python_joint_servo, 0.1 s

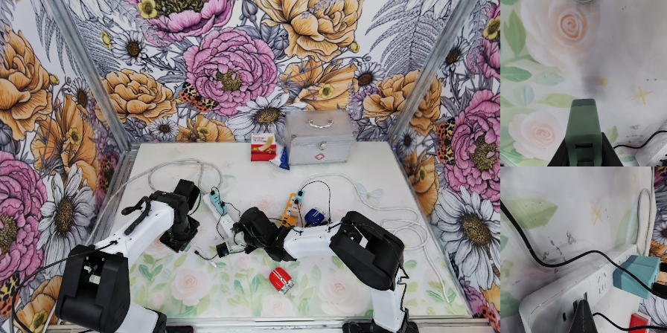R joints 54 115 60 16 4 -71, 309 96 36, 51 57 -64, 61 28 74, 0. L joints -16 85 57 -58 -5 -73, 249 249 76, 8 6 -100, 84 -54 3, 26. Camera -130 51 881, 65 -1 -76, -2 -100 0
right.servo_j([0.945, 2.008, 1.042, 0.273, 0.068, -1.234])
right.gripper.move(0.000)
left.servo_j([-0.274, 1.485, 0.989, -1.014, -0.081, -1.274])
left.gripper.move(0.026)

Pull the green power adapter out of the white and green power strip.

right.servo_j([0.946, 2.029, 1.029, 0.216, 0.059, -1.234])
left.servo_j([-0.228, 1.452, 0.910, -0.972, -0.092, -1.302])
left.gripper.move(0.000)
